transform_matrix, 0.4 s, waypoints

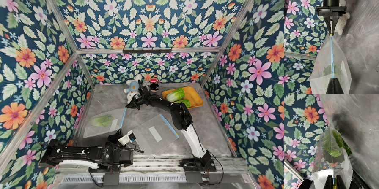R 378 177 137, -17 91 -38, -30 -42 -86, 7. L 159 199 199, 95 -4 -31, -29 -41 -86, 2. Camera -124 52 890, 64 1 -77, 0 -100 -1
right matrix: 0.940 -0.298 -0.167 0.378 0.030 -0.417 0.909 0.177 -0.340 -0.859 -0.383 0.137; gripper: 0.007
left matrix: 0.094 -0.294 0.951 0.159 -0.911 -0.410 -0.037 0.199 0.401 -0.863 -0.306 0.199; gripper: 0.002

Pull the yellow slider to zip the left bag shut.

right matrix: 0.943 -0.314 -0.108 0.395 -0.035 -0.417 0.908 0.177 -0.330 -0.853 -0.404 0.125; gripper: 0.000
left matrix: 0.094 -0.295 0.951 0.159 -0.911 -0.411 -0.037 0.199 0.401 -0.863 -0.307 0.198; gripper: 0.000
